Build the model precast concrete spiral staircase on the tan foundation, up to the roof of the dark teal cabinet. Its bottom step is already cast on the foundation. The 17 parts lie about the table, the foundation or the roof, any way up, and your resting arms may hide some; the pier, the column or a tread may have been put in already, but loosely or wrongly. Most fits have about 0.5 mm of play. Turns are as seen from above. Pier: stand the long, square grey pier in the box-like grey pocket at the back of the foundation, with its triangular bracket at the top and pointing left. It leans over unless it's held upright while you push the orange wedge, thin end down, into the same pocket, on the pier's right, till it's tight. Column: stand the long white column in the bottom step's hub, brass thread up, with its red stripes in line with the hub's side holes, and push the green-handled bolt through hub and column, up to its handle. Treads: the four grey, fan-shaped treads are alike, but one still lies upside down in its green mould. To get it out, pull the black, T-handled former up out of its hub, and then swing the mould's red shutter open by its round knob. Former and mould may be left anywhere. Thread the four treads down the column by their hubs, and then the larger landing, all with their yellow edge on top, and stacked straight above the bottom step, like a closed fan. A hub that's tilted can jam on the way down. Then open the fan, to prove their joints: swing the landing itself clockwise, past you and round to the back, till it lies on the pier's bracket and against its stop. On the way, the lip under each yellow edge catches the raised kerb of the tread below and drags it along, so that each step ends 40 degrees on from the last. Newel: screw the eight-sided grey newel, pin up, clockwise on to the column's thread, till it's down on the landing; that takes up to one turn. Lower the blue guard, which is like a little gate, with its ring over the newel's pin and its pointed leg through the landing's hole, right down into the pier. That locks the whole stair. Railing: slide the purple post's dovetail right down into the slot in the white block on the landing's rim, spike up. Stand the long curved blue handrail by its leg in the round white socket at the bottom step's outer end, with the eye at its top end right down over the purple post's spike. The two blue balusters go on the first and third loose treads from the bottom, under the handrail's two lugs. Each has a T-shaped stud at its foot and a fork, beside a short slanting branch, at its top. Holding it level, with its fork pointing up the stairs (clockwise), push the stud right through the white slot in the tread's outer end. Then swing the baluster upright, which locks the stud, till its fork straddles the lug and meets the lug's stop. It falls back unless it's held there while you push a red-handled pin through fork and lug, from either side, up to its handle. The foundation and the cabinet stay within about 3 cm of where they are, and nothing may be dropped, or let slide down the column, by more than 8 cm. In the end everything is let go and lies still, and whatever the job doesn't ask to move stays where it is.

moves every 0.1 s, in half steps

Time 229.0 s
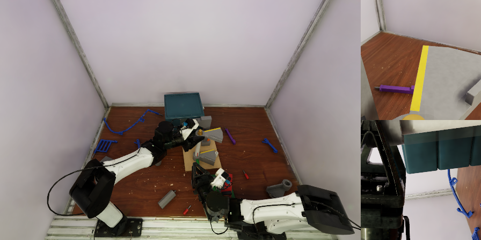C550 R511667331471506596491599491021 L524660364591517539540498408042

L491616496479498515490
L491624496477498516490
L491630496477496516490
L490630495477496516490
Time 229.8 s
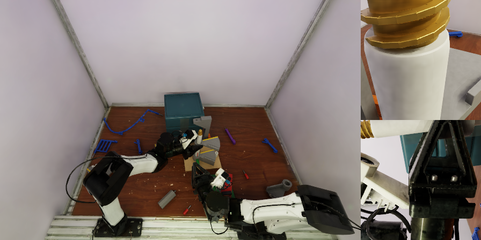C550 R511667331471506596491599491021 L524679364590516539540498408042

L486628492478498514490
L485628491478498514490
L485628491478498514490
L487624490479498515490
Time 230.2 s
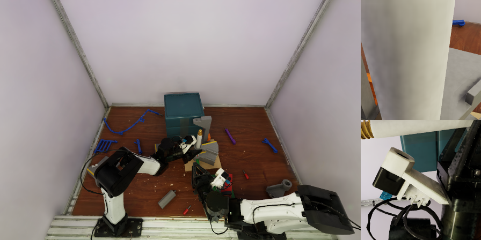C550 R511667331471506596491599491021 L524690364590516540540499408042

L485626488477498516490
L485626488477498516490
L483620487476498515490
L482612485476498515490
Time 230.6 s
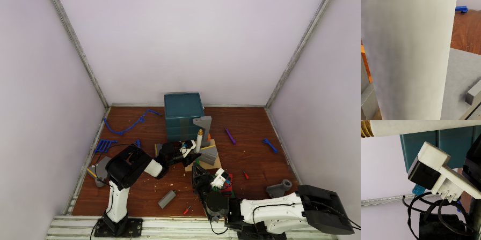C550 R511667331471506596491599491021 L524700364590517540541498409042

L487570490483500510490
L491536494490500506490
L493524497491500505490
L497510499494500501490
L497510499
L497512499494500501490
L497512499
L497512499
L497512499
L497512499
L497512499
L497512499
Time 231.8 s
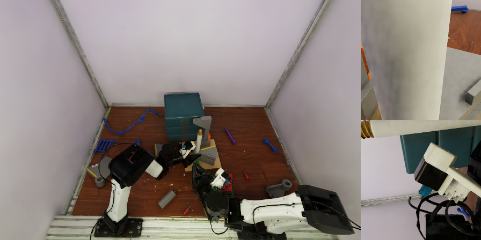C550 R511667331471506596491599491021 L524700364590516540541499409042

L497510499
L497510499
L499510498
L501510497
L501510497
L501510497
L499510498
L499510498
L501510497
L501510497
L499510498
L499508498
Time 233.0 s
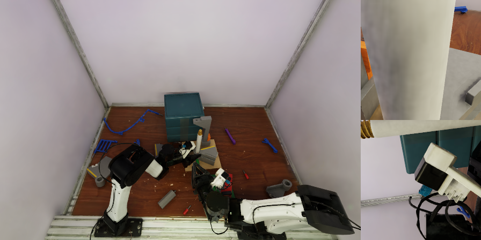C550 R511667331471506596491599491021 L524700364591516539540498408042

L499508498
L499508498
L497508499
L497508499
L497508499
L499508498497500502523
L499508498497500502523
L499508498497500502521
L499486506505498497500
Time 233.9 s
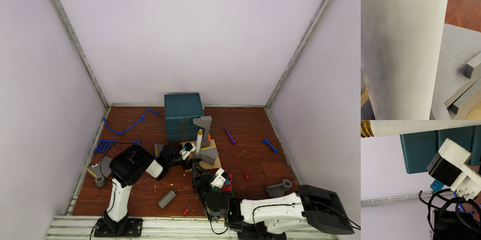C550 R511667331471506596491599491021 L523706363590522537539493408063

L502468511512496493500
L503466512514496492500
L502466511514498492500
L502470511512496493500
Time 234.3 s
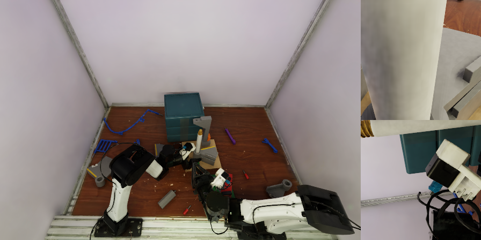C550 R511667331471506596491599491021 L523704363591520537539495408063

L501476509509498495500
L501482506505498497500
L500488504
L502490503
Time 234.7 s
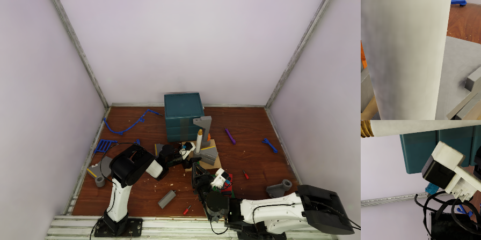C550 R511667331471506596491599491021 L523703364590518539540496408063

L501490502
L501490502
L501490502
L501492502
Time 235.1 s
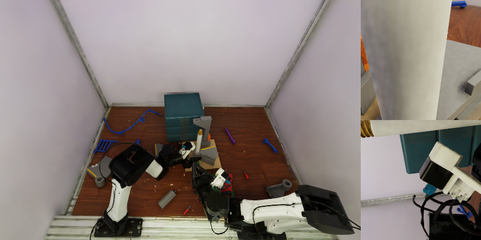C550 R511667331471506596491599491021 L523702364590518539540496408063

hold
hold
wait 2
L480498494
L459496487
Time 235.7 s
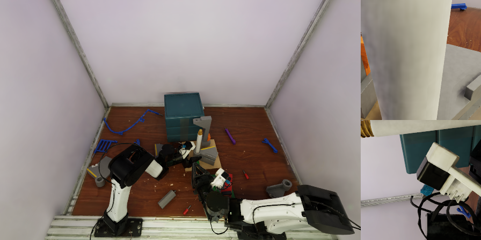C550 R511667331471506596491599491021 L523701364590517539540497408063

L438498479498492504500
L425502478495482508500
L433504478493472511500
L440506483491462512500
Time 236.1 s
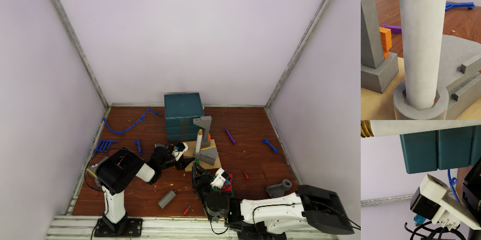C550 R511667331471506596491599491021 L513697361586518547548497412063

L439514486489454516500
L433524483484448519500
L430530477482446520500
L425532481482442520500
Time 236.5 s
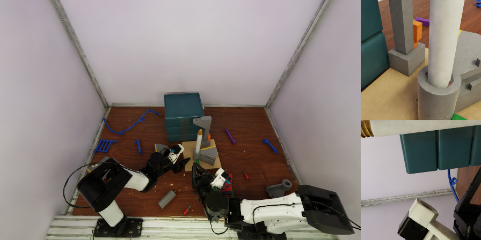C550 R511667331471506596491599491021 L505694358573523564566499425063

L421538483482440520500
L419544482480440521500
L415546480480438521500
L411546477481438523500
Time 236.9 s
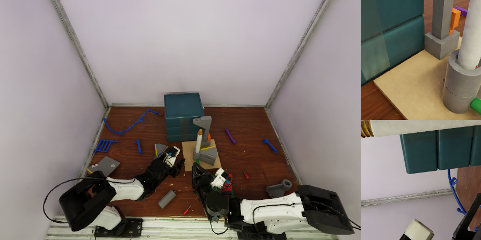C550 R511667331471506596491599491021 L497693355553529580583500445063

L410550476483438522500
L407554475484438524500
L406558473484438524500
L405556471485438526500
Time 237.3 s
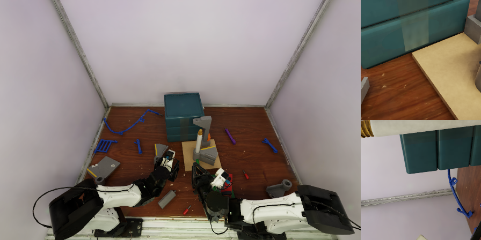C550 R511667331471506596491599491021 L488695352529536589594503467063

L408550472487440524500
L414542475489444521500
L430530482494454518500
L438524484495462515500
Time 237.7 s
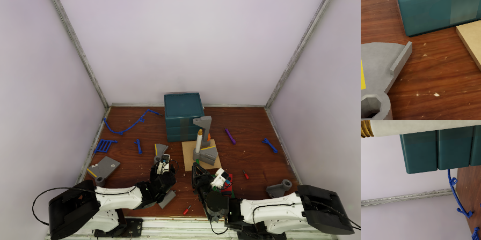C550 R511667331471506596491599491021 L478700348506542591599509489063

L447524486497466514500
L454522486497470514500
L458522486497474514500
L461524486496476517500
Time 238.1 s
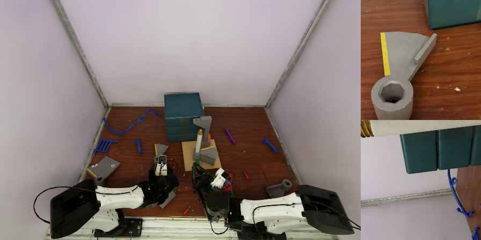C550 R511667331471506596491599491021 L474700347495542590600509501063

L462526484496476517500
L466524486496478517500
L471522487498482515500
L476518491498486515500
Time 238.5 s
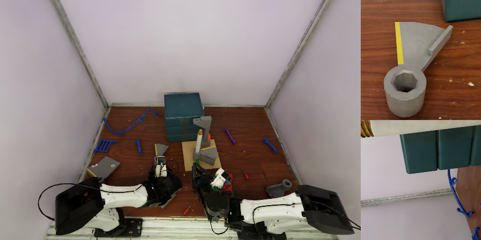C550 R511667331471506596491599491021 L472702346487544589599511509063

L479516492498490515500
L480514494499494514500
L482512494499496514500
L482512494499496514500
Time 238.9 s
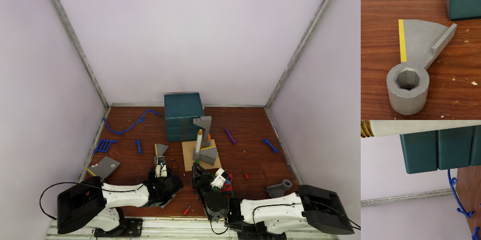C550 R511667331471506596491599491021 L472702346485544589599511511063

L482514494499496514500
L485512495498496513500
L489508497501498509500
L494502499
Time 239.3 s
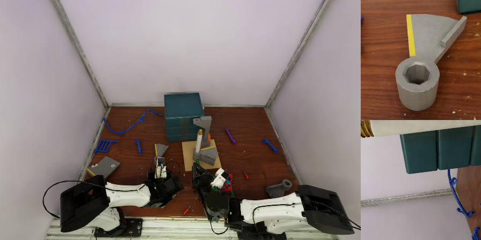C550 R511667331471506596491599491021 L470704345482544588598516512063

hold
hold
hold
hold
L510496517514502492500
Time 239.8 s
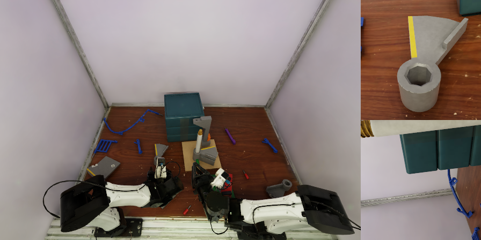C550 R511667331471506596491599491021 L470704345481542589598516513063

L524488535528504485500
L517496546538506486500
L509498553545508489500
L501500558535506492500
